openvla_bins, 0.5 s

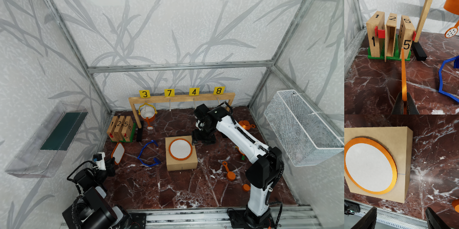R 147 159 765, -20 66 72, 98 7 20, 63. L -344 260 817, 17 -51 84, 97 -6 -23, 5. Camera 869, -3 -65 -76

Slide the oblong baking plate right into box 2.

128 128 128 128 128 128 179 115 125 142 142 113 129 0
